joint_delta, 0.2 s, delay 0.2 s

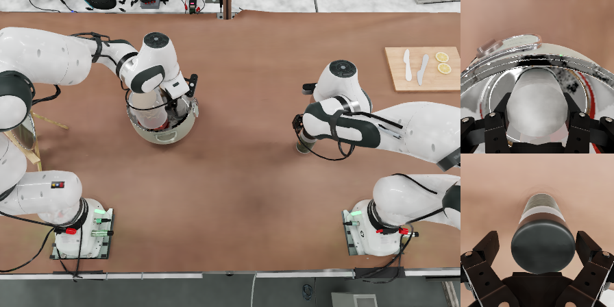R joints 0 -23 40 -158 23 138 14, 294 -296 141, -1 0 -100, 11 -99 -1, 88. L joints 4 11 -44 -133 10 140 53, 399 198 122, -2 -1 -100, -99 17 2, 59. Camera -223 -5 1148, 39 0 -92, 0 -100 0

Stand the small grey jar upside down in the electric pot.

R494491512488507507512501 L469539534487574546442460
